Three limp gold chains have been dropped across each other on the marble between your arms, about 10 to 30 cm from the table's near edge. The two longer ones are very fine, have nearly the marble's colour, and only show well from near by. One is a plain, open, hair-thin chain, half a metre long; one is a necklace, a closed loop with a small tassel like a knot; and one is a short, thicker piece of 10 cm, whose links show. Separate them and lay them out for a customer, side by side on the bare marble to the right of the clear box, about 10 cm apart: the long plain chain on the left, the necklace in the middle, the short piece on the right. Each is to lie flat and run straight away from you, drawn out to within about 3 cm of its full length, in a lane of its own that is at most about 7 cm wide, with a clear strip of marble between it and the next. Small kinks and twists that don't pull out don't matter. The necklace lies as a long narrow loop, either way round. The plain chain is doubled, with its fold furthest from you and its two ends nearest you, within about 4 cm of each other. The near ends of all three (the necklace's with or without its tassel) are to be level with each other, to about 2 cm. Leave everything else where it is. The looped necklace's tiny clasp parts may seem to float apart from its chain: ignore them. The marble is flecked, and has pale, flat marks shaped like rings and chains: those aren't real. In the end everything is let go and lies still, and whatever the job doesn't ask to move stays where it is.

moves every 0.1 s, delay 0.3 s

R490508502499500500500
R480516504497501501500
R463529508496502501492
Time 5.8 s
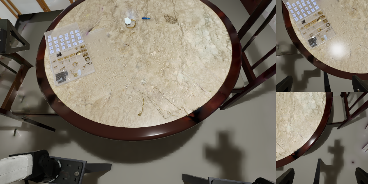C563 R593560297507586550599498490094 L418563318506588547599499489094

R456532510497505501492
R449538513497507500484
R447538516498510500485
R445541519498512500484
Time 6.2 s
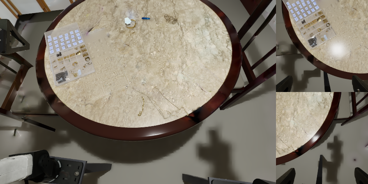C563 R583569298503590543600499495089 L418563318506588547599499489094

R445546522497513500488
R444550524496514501484
R443550524496514501488
R441549523496513501485
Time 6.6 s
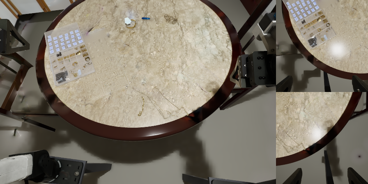C563 R563584300502594535600499497067 L418563318506588547599499489094

R439550522496512501490
R436547522496511501485
R433541525497511502489
R435531526499510503487
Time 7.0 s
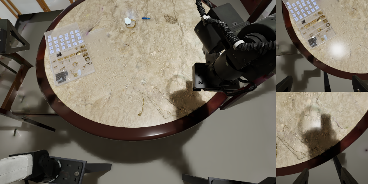C563 R542602305505597524600497491047 L418563318506588547599499489094

R439527522498509503492
R452520515498508503492
R461516510497506502495
R478508503497505502500
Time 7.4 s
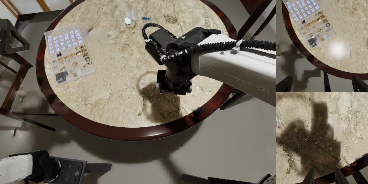C563 R522618311506598517599496485030 L418563318506588547599499489094

R488502499497504501500
R497500495497503500500
R498499495497502500500
R498500495497501499500
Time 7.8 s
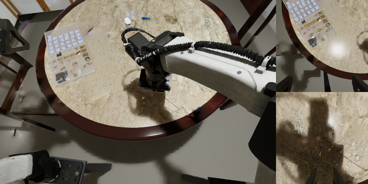C563 R510624316505598517598498481024 L418563318506588547599499489094

R498500495497501499500
R499500495497500499500
R500502494497500499500
R501502495
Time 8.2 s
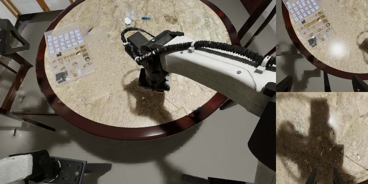C563 R510623316504598517598499479024 L418563318506588547599499489094

R501501498
hold
hold
hold
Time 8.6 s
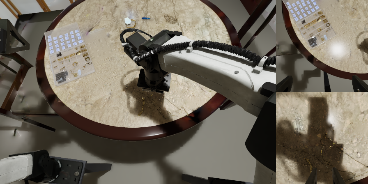C563 R510624315505599514598498479024 L418563318506588547599499489094

R499510501501499500500
R498520501501497500500
R498527501501497500500
R498532501500496500500
R498528502501496500500
R497523503502497501500
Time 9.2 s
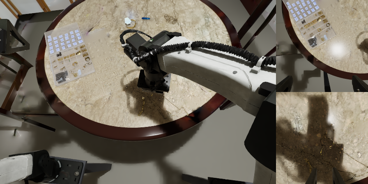C563 R509625314505599514598498479024 L418563318506588547599499489094

R498519503502497501500
R498519503502497501500
R499520502501497500500
R500521501501497500500
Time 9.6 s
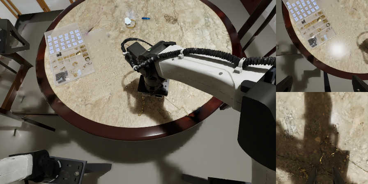C563 R509632314506599513598497480024 L418563318506588547599499489094

R500516500501497500500
R500512500501497500500
R501509500501497500500
R501509499501497500500
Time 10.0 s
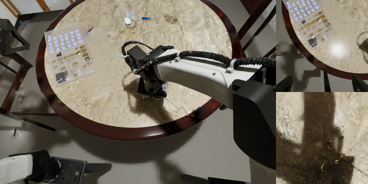C563 R509636315505599513598497480024 L418563318506588547599499489094

R501510499501497500495
R501509499501497500495
R502509499501497500495
R503509499500498499495
R503509499500498499495
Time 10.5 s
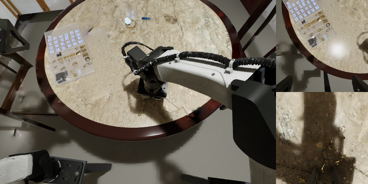C563 R509636315505599514598498480020 L418563318506588547599499489094

R504509499500499499495
R505509498500499498495
R506509498499499498495
R505509498499499498495
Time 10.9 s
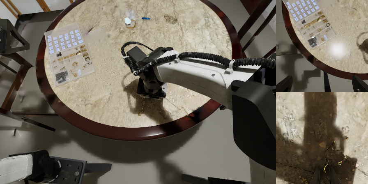C563 R508636315504599515598499481014 L418563318506588547599499489094

R505509498499499498495
R505509498499500498495
R506509497
R506509497
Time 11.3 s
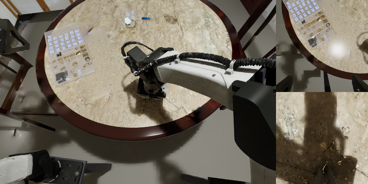C563 R508636315503599515598499482004 L418563318506588547599499489094

R506509497
R506509497
R506509497498500498508
R506509497
R506503497
R506496497
R506489497
R505481498
R505481498
R504481499
R502482502
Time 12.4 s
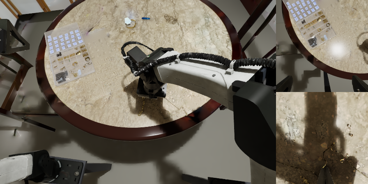C563 R508636315503599515598499482001 L418563318506588547599499489094

R500482504
R500482505
R499482505
R499484504
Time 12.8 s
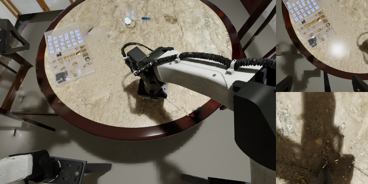C563 R509636314506599513598497483001 L418563318506588547599499489094

R500488502
R500491501
R500491502
R499492502
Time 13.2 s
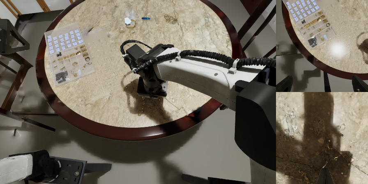C563 R509634314505599513598497483001 L418563318506588547599499489094

R499492503
R499495502
R499499502
hold
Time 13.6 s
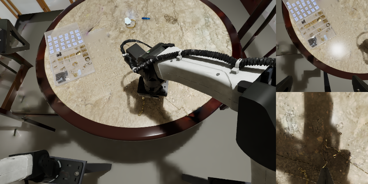C563 R509633314505599513599497483001 L418563318506588547599499489094

R500502501
hold
hold
hold
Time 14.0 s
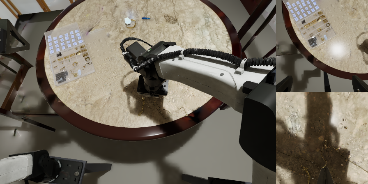C563 R509631314504599514599498483001 L418563318506588547599499489094

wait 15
R500501502500502500500
R500501504501504501500
R499500509502508502500
R498499514503512503500
R495499518504513504500
R493502520504513504500
R491507519503510503500
R490510518503508503500
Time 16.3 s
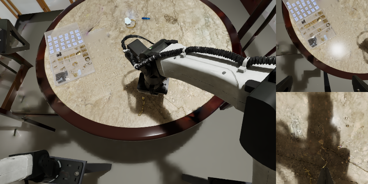C563 R508630317503599516597501478001 L418563318506588547599499489094

R488510518503506502500
R487508519504504502500
R485507521505502502500
R485508521505501502500
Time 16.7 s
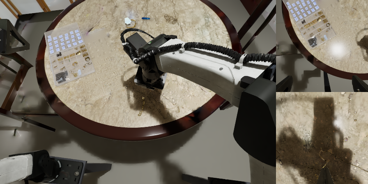C563 R505629323500598520595507470001 L418563318506588547599499489094

R484508522505501502500
R483508523505501502500
R484508523505502502500
R485509523505503502500
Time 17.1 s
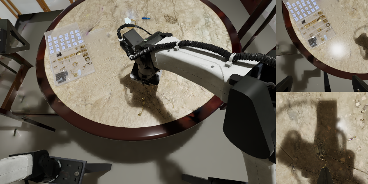C563 R501629329496597525594512469001 L418563318506588547599499489094

R487509524505505503500
R488509526505507503500
R492509527505510504500
R494509529505512506500
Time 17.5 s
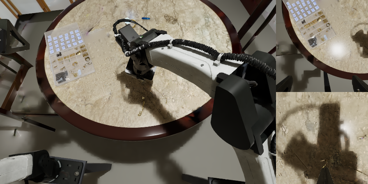C563 R495629335492595530594517470001 L418563318506588547599499489094

R499510529504515507500
R501509531504517508500
R503510531503519510500
R504510530503520511500
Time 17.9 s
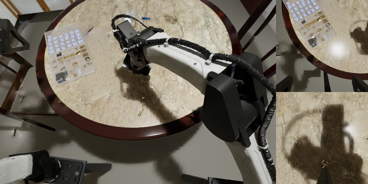C563 R492629343489593535590524464001 L418563318506588547599499489094

R506511528503520512500
R507511527502521513500
R508512526502520514500
R509514524501519515500
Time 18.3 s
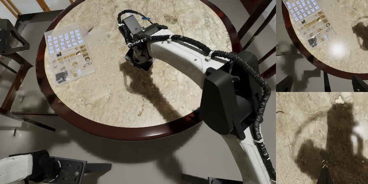C563 R494629351487591540580533451001 L418563318506588547599499489094

R509517522501518515500
R509520519499516514500
R508517517500514514500
R506515517500512513500
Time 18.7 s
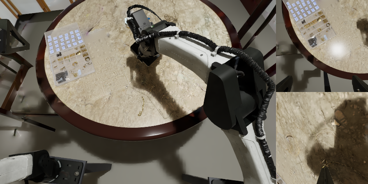C563 R499628360485587547565544438001 L418563318506588547599499489094

R506517514500509512500
R505515514500508511500
R504517513500505510500
R503515513501504509500
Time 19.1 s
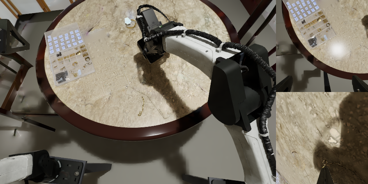C563 R504629366483584551550552430001 L418563318506588547599499489094

R501517513501501507500
R500520512501499505500
R498520513501497503500
R496519514502495502500
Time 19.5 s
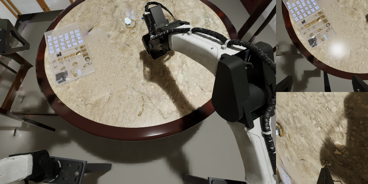C563 R507628371480581555541558429001 L418563318506588547599499489094

R494514515503494501500
R493509515505493501500
R493507513505494501500
R493508509504495501500
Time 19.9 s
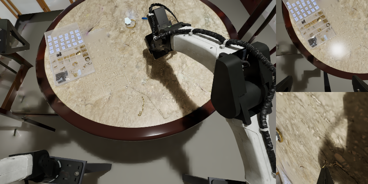C563 R510631374480581556540559429001 L418563318506588547599499489094

R492509507502495502500
R492509506501496502500
R493508505501496502500
R494509503501497501500
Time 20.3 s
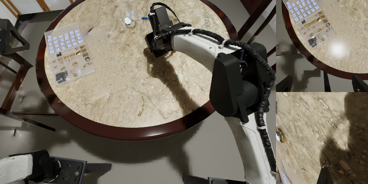C563 R510631377479579557542560432001 L418563318506588547599499489094

R494510502501497501500
R495509502
R495508501
R497504500
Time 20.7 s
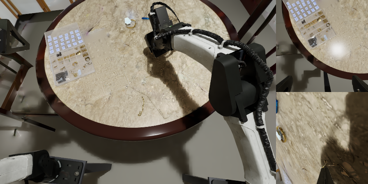C563 R509632378477578558542561433001 L418563318506588547599499489094

R498501499
hold
hold
hold
